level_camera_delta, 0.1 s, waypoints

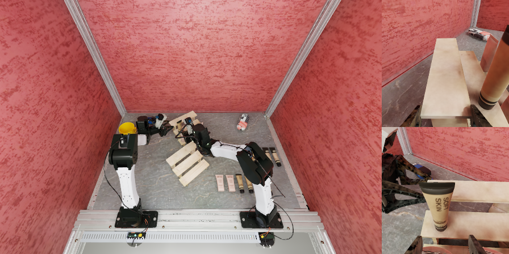R -27 747 581, -55 36 75, 80 0 59, 49. L -128 776 645, 82 20 54, 55 1 -83, 51. Camera 894, 1 78 63, 100 -1 0

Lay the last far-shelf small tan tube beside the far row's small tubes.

R488474502509500508501 L500500500499500500493
